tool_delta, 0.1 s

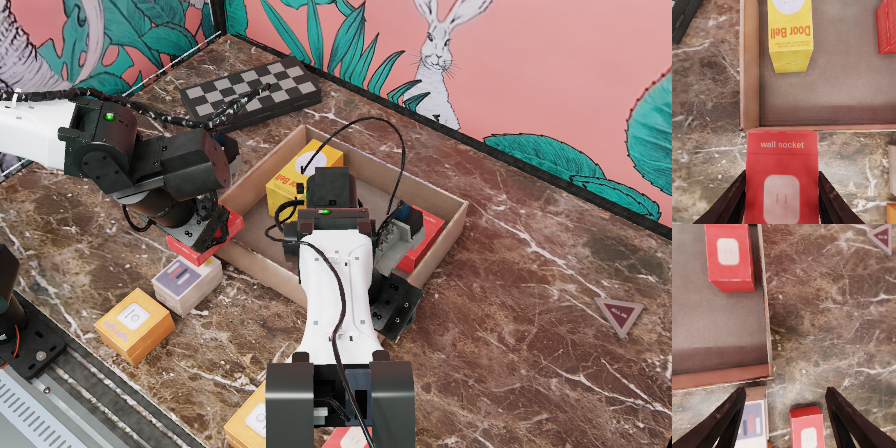R 59 689 446, 38 88 27, 76 -13 -64, 73. L -185 680 573, 25 89 39, 80 4 -59, 57. Camera 813, 0 76 65, 100 0 0

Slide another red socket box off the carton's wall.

R574462530498500498501 L463436484496503500493
